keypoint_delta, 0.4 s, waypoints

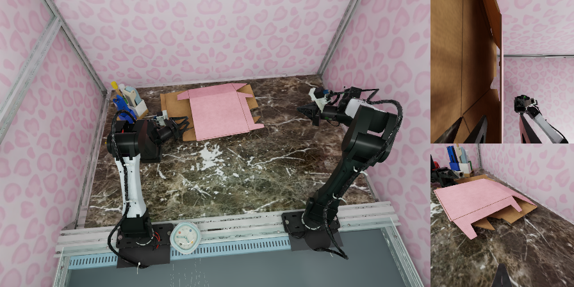R 330 734 608, -83 32 46, 47 -3 88, 0. L -152 813 616, 78 1 62, 0 -100 1, 34. Camera 869, -2 85 52, 100 3 0

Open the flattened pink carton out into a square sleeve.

R500505496498497497498498497 L504498499498502501499493502
